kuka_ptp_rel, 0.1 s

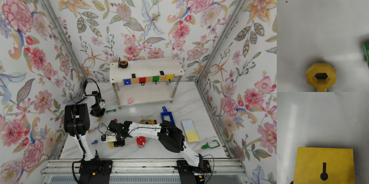R joints 70 130 100 -39 -11 -26, 145 194 27, -6 40 -92, 99 15 0, 54. L joints 6 114 75 -52 -1 14, 348 349 13, -1 3 -100, -15 -99 -3, 7. Camera -110 31 878, 64 1 -77, 0 -100 -1

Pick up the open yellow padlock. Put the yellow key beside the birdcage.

R: PTP_REL {A1 -0.06, A2 0.08, A3 0.17, A4 -0.17, A5 -0.08, A6 -0.03}
R: GRIP(13.5)
L: GRIP(0.0)
